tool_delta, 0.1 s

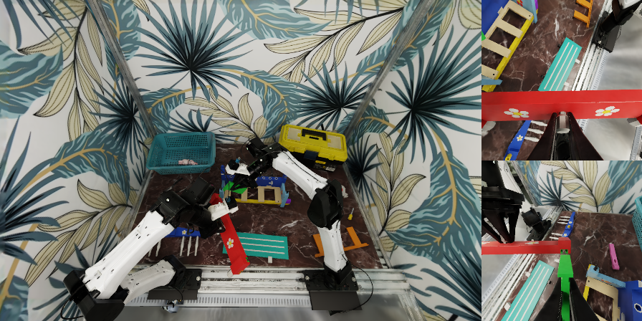R -17 674 407, -76 53 -38, -34 16 92, 8. L -54 671 243, 53 85 2, 38 -21 -90, 17. Camera 893, 2 78 63, 100 -2 0

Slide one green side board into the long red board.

R501499509505502500492 L500500500500500500483
